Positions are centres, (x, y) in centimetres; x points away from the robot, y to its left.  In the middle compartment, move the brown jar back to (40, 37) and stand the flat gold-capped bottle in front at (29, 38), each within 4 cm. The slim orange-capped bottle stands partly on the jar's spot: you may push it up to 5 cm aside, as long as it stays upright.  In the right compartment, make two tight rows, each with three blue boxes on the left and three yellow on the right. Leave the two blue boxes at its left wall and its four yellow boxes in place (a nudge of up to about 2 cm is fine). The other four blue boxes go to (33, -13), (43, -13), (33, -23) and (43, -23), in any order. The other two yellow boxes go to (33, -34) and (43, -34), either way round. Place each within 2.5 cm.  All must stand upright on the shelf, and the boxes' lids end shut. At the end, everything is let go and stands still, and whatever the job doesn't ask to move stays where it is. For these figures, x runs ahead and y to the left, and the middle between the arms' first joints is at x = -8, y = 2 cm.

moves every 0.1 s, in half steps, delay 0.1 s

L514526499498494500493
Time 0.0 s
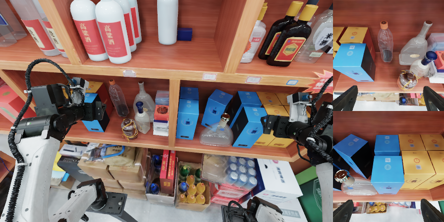C547 R598607338510554583599499489094 L421605356508552585599502489094

L526554497494488501493
L532566499494484501500
L524552502502476500491
L515540507508470501491
L515538509510468501500
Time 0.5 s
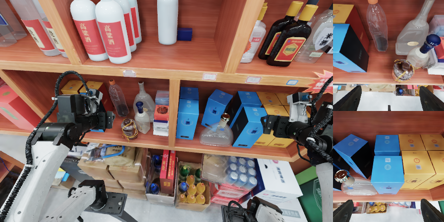C547 R598607338510554583599499489094 L430622354506562578600502491079

L513542511510466499491
L515542511510464497491
L515544513512462497500
L508522515512468497500
L508526515512468497491
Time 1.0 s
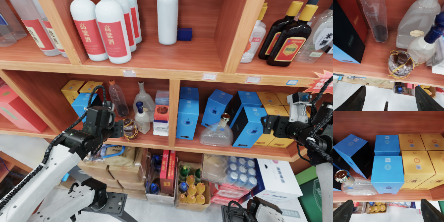C547 R598607338510554583599499489094 L436636353496565576600503503071

L513536515510468495491
L525556510506470495500
L515536511508474495500
L515536513510472495492
L519538512511472493492
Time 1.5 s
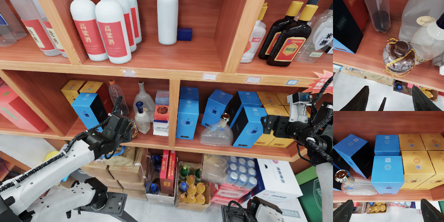C547 R598607338510554583599499489094 L441648353486567572599504515058

L527548509508472495495
L519540508508476495500
L515528509510476495492
L511520509512480495492
L513522507510482497500
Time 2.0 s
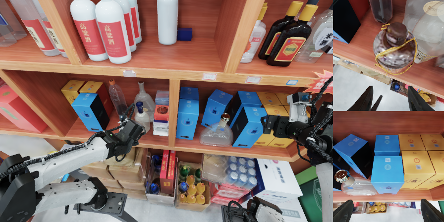C547 R598607338510554583599499489094 L446658353480569569597503525046

L509520507508484497500
L507514505508486499500
L505510506508488499500
L505508506508490499500
L503510506506490501500
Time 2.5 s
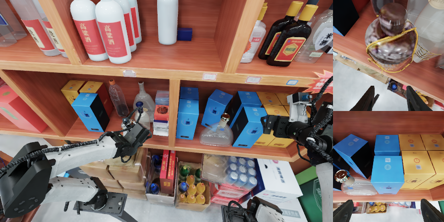C547 R598607338510554583599499489094 L449662353477569568595501530046

L502510504506492501500
L502510504504492504500
L500502504506494503500
L498498504506494503500
L498492504506496503500
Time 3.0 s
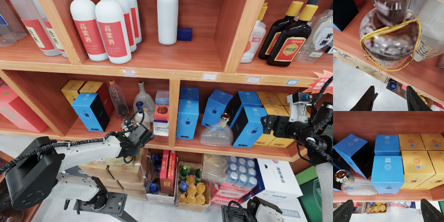C547 R598607338510554583599499489094 L450665353476570567594501533046

L496492504506496503500
L496492504507498505500
L496492504507498505500
L496492504507498505500
L496494504507498505500
L496494502505498506500
L496494502505498506500
L496494502505498506500
L496494502505498506500
L496494502505498506500
L496494502505498506500
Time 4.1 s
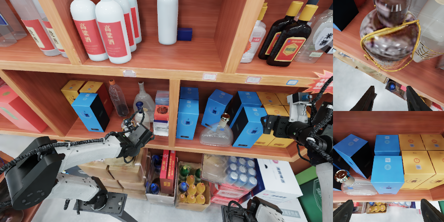C547 R598607338510554583599499489094 L450665353476569568594500534046

L496494502505498506500
L496496502
L498498502
hold
hold
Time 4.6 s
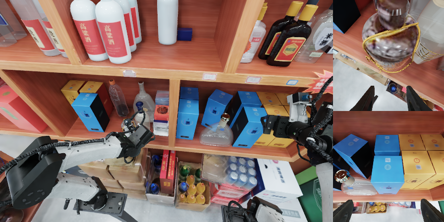C547 R598607338510554583599499489094 L449665354474568569594501534046

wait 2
L494504517506504501500
L487508531510506503500
L478514544515510505500
L473514555517510506500
L476504563519510506500
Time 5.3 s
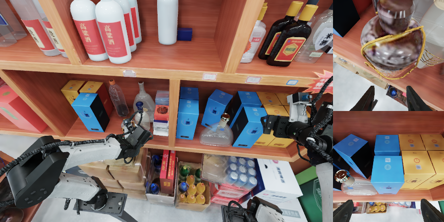C547 R598607338510554583599499489094 L447667357474564572594502533046

L485494570518510504500
L487488572518510502500
L485486572520510502500
L483486570520510502500
L483488570520510502500
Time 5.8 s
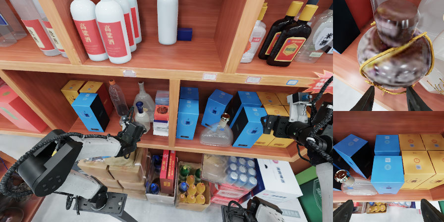C547 R598607338510554583599499489094 L441668368472556578595503532046

L483486570520508502500
L485484572520508500500
L485482572520510500500
L485478576522510500500
L487474576522510500500
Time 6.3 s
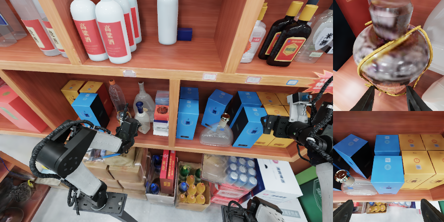C547 R598607338510554583599499489094 L436670378470549582594504533046

L493470573522510500500
L496466567522510498500
L503466552520510498500
L505464548518510496500
L504466546518510496500
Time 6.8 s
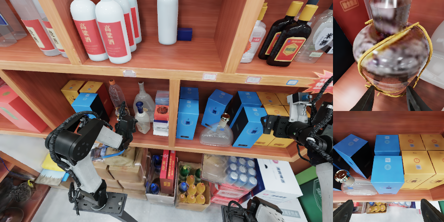C547 R598607338510554583599499489094 L432670386469544584595505532046

L503466548518510496500
L500466546518508496500
L500466546518508496500
L498466546518508496500
L500466544518508496500
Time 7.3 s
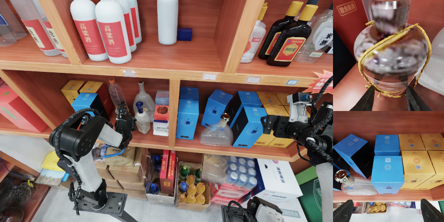C547 R598607338510554583599499489094 L431670389469542586595505532046

L502466538516508496500
L505466532516506496500
L505468530514506497500
L505468530514506497500
L505468530514506497500
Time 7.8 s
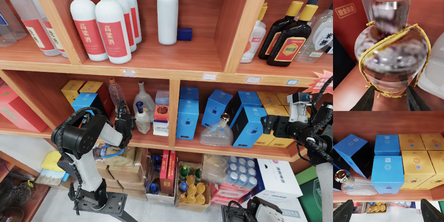C547 R598607338510554583599499489094 L431670391470541586595504531046

L505468528514506497500
L505468528514506497500
L505468528514506497500
L505468528514506497500
L505468528514506497500
L505468526514506497500
L506470522512506495500
L506476516510504497500
L505482510508502497500
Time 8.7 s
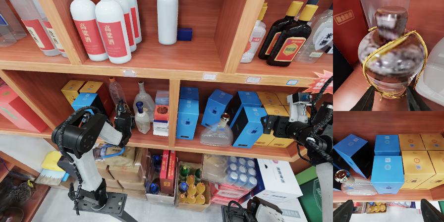C547 R598607338510554583599499489094 L431668393471538588595503530046

L505484508506502497500
L505486508506502497500
L505486508506502497500
L505486506506502497500
L505486506506502497500
L505488506
L505488506
L505488506
L505488506
L505488506
L505488506
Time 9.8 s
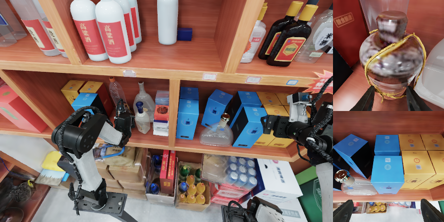C547 R598607338510554583599499489094 L431667394472537589596502529046

L502492504
L502492504
L502494502
L502494502
L502494502
L508476477498500498500
L515458452496500496500
L526434419492504497500
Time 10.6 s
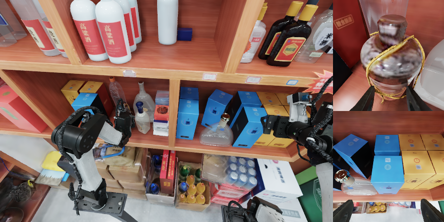C547 R598607338510554583599499489094 L431663394473535590596500529046

L533438388484504498500
L541464367476518504500
L543490359471528511500
L551504358471544517505
L563504367474558519505
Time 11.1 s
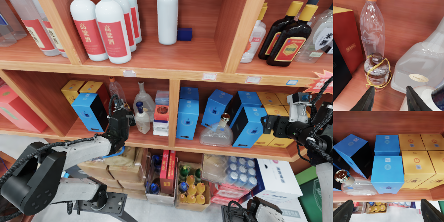C547 R598607338510554583599499489094 L443637376490526596599492513048

L578508372478568522506
L588514375478574524500
L609532379480574524505
L623540383482572524500
L641548398486562521505
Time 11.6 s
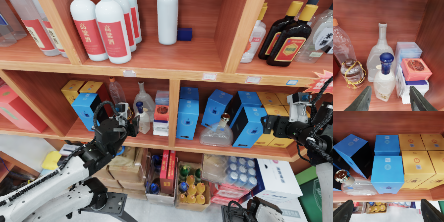C547 R598607338510554583599499489094 L460625357528521594596495473056

L642548412490550519500
L642542428497536512505
L639532444503524506500
L639516458508514497500
L640500470509506491500
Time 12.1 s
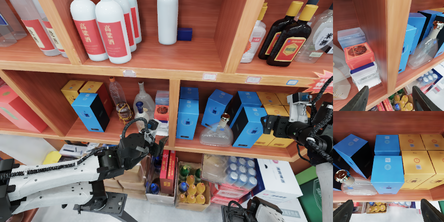C547 R598607338510554583599499489094 L494634340558529576579502439063

L643488482511496485500
L644492488509488485500
L642502496507480485500
L639512501505474489500
L632518511503472492500
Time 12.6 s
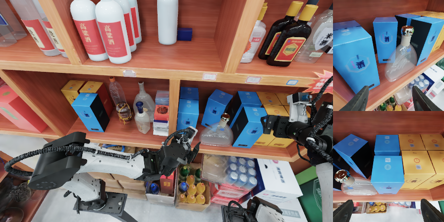C547 R598607338510554583599499489094 L531636336561521577578503437063

L624526518502472496500
L598532541500476498500
L578540559500480504500
L551546569499486508500
L534548581497488510500
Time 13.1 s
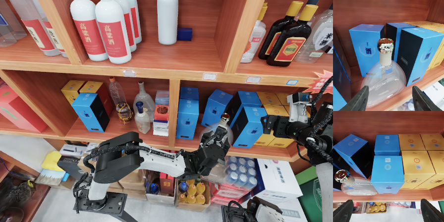C547 R598607338510554583599499489094 L555636342555515582583498445063

L512546557495492515500
L503542526495498515500
L500544498496502518500
L501546490496504518500
L501546490496504518500
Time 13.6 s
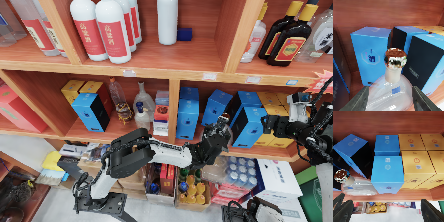C547 R598607338510554583599499489094 L558637353550513586587496450063

L499544490496502518500
L499544490496502517500
L499544490496502517500
L499544490496502517500
L499544490496502517500
L499544490496502517500
L499544492496502517500
L497540492496502517500
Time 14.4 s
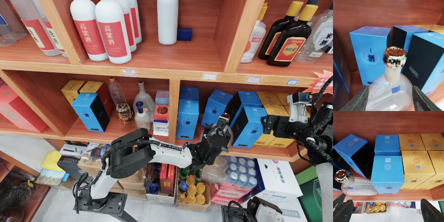C547 R598607338510554583599499489094 L558638353550514585586497450063

L497530492495502513500
L497522492497502510500
L497520492497502508500
L497518492497502508500
L497518492497500508500
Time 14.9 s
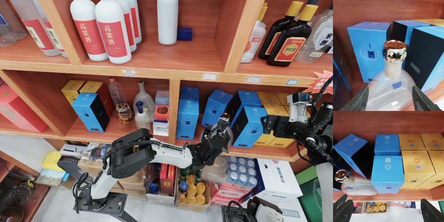C547 R598607338510554583599499489094 L558640352550516585586499449063

L497518492497500508500
L497516492499500506500
L499514492
L499514492
L499512492
L499514492
L499512492
L509512505
L516510519
L525508530
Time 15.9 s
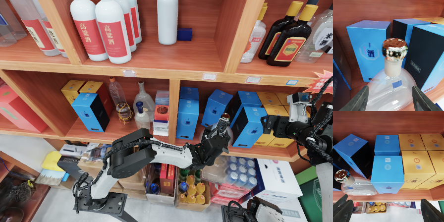C547 R598607338510554583599499489094 L559641353550517585586500449063

L526504536499502506500
L518504542499500506500
L512508543497500506500
L511510535497500508500
L506514523497500508500
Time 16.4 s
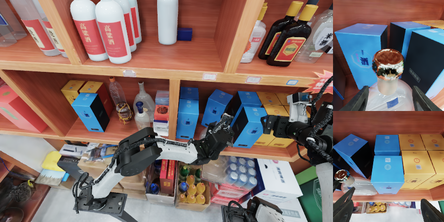C547 R598607338510554583599499489094 L564640359551516585586499449063

L506512518497500508500
L504512518499500508500
L506510523499498506500
L505510526499498506500
L505510528499498506500
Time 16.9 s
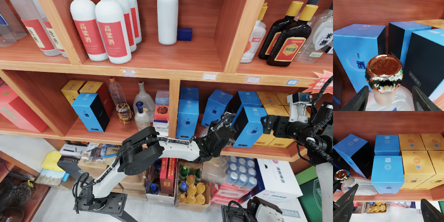C547 R598607338510554583599499489094 L567640361551517584586499448063

L500510522499498506500
L498510516499498506460
L495510511499498506460
L497510508497500506460
L498510504496500504468
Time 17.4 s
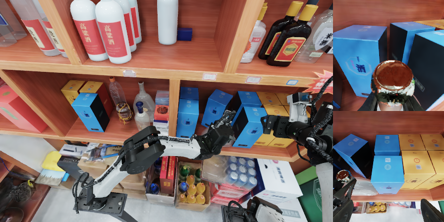C547 R598607338510554583599499489094 L567640363551517585586500449034

L499510506497500506468
L498510504499500506468
L497510506
L496510504
L496510504
L498510504
L496512504
L496510504
L496510504
L496510504
L496510504
L496510504
L498510504
L498510504
L498510504
L498510504
L498510504
L496510504
L496510504
L496510502
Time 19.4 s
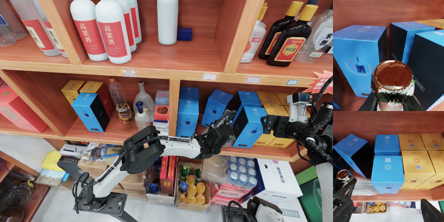C547 R598607338510554583599499489094 L567640363551518584586500448034

L496510502
L496510502
L496510502
L496510502
L496510502
L496510502
L496510502
L496486498500498498490
L493462495501498494490
L493438489503498490490
L490412485504500483490
L490390481506500479490
L488368477508500475490
L488368477508498475490
L488370481509498473490
L488372485509498471490
L490372485511498471490
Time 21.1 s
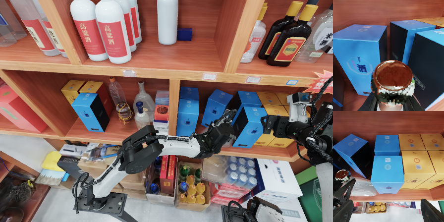C547 R598607338510554583599499489094 L566639363551520584585501448034

L490372485511498471490
L490372485511498471490
L490372485511498471490
L490372485511498471490
L490374485511498471490
L493376487511498469490
L493380491511498465490
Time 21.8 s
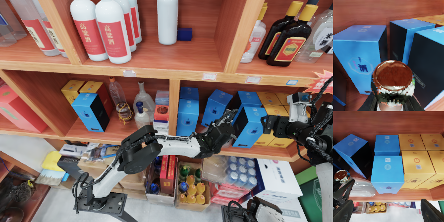C547 R598607338510554583599499489094 L566639362550522584585505448034

L493380495510496463490
L493380495510496463490
L493382495510496463490
L493382495508496463490
L493380495510496463490
L493380495510496461490
L495382494510496461490
L495382494510496461490
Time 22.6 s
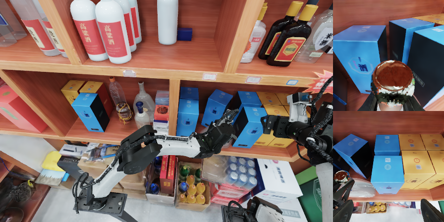C547 R598607338510554583599499489094 L566639362550522584585505447034

L495382494510496461490
L495382494510496461490
L495382494510496461490
L496382496510496461490
L496388498508498463490
L498408502509498465490
L500432504507498469490
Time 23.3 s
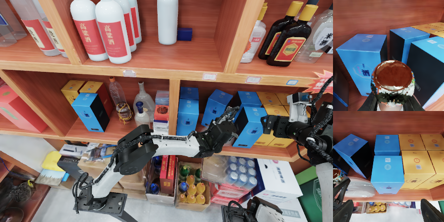C547 R598607338510554583599499489094 L565630361551518584586502448034

L505450506505498473490
L507454505505500473490
L507454505505500473490
L499456486503500474490
L489458467503500474490
L476458442503500474490
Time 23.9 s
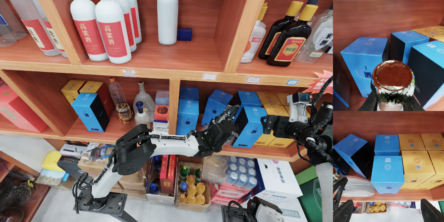C547 R598607338510554583599499489094 L563632359550519585586504449034

L471448426503500470490
L480436442504500463490
L471430451504498459490
L458432458502496460490
L451440467502494464490
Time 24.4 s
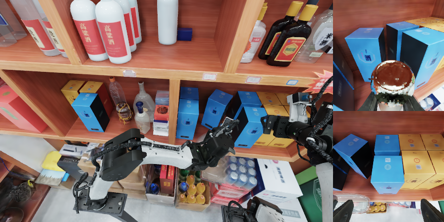C547 R598607338510554583599499489094 L556632344553520583584504446034

L443446471503494466490
L437450476503496466490
L436456478501498466490
L432456483501498468490
L432454486501498468490
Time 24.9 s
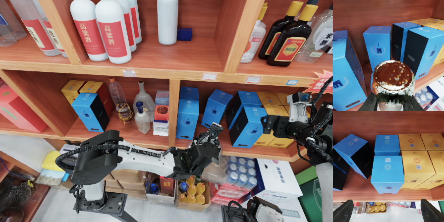C547 R598607338510554583599499489094 L541631338553520583584504446034

L435456488501500468490
L433460488501500468490
L433462490501502470490
L437466492501502472490
L437468496501502472490
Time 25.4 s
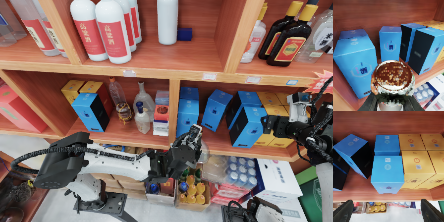C547 R598607338510554583599499489094 L523628334553518583584502446034

L436470502501502474490
L438474506502504476490
L439474510502504478490
L437476516502504480490
L439482518502504484490
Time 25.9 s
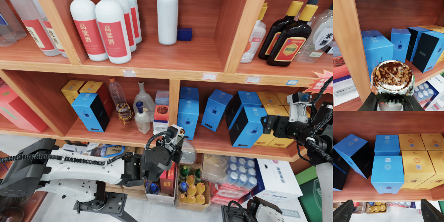C547 R598607338510554583599499489094 L507626334554514583584498445034

L439488518503504488490
L439494516501506492490
L443498514501508494490
L443498516501506494490
L445498517502506496490
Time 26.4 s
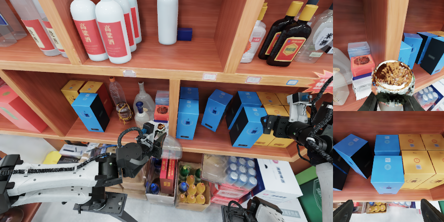C547 R598607338510554583599499489094 L487624337552510585585495448034

L449500517502506496490
L448498521502502496490
L450498525502498498490
L454498527502498498490
L453496531502494496490
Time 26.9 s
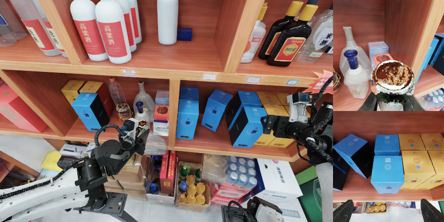C547 R598607338510554583599499489094 L470624342544510589590497456034

L451494535502490496490
L455492537504490496490
L454490539504488496490
L452490539504488496490
L454488541506488495490
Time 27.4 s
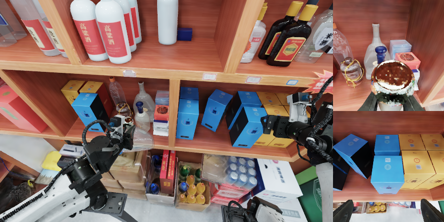C547 R598607338510554583599499489094 L455627348529513595596498471034

L452486543506488495490
L452486545508488495490
L456482542508490495490
L456482546510488495490
L456482548510488495490
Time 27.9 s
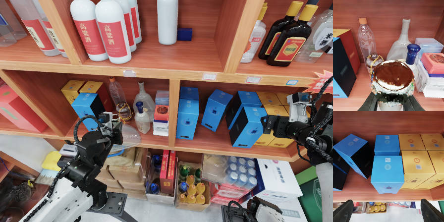C547 R598607338510554583599499489094 L437630354508517598600501492034

L468478545512492495490
L470468545515492492490
L478462546519492492490
L478452546523492492490
L482448544525492492490
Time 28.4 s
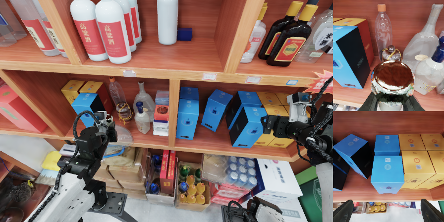C547 R598607338510555583599499489094 L428635358496525597600503503034

L484448540525494493490
L486446540525494493490
L486448538525494493490
L486450538523494494490
L485448536523494494490
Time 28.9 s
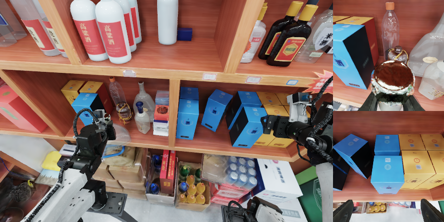C547 R598607338510555583599499489094 L424637360490525596600503509034

L483448536523492494490
L487446535526494495490
L491444533525496493490
L495440531527498493490
L497442530527498493490
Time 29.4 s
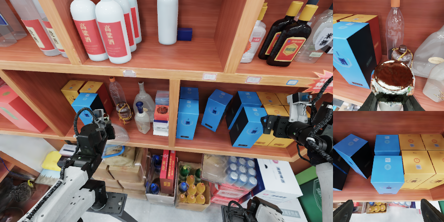C547 R598607338510555583599499489094 L422638361487526596599503512034

L497442530527500493490
L497442530525500493490
L499446528525500493490
L501448528523500494490
L501446528523500494490
